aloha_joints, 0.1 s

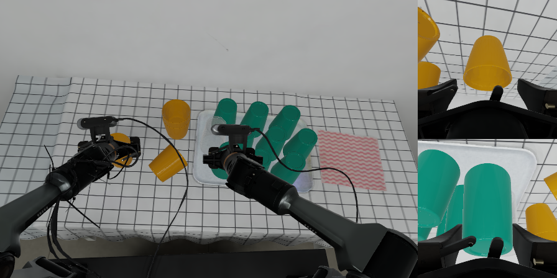R joints 49 89 -61 -37 44 66, 319 -84 147, 57 3 -82, -5 100 0, 64. L joints -27 84 -43 40 27 -67, 336 231 109, 56 9 -82, -17 99 -1, 99. Camera 5 10 838, 45 -5 -89, 4 -100 8
[-0.474, 1.458, -0.756, 0.693, 0.470, -1.165, 1.00, 0.849, 1.560, -1.064, -0.650, 0.776, 1.150, 0.64]

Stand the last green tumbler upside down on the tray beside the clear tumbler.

[-0.460, 1.559, -0.687, 0.937, 0.344, -1.383, 1.00, 0.825, 1.617, -0.987, -0.740, 0.653, 1.261, 0.23]
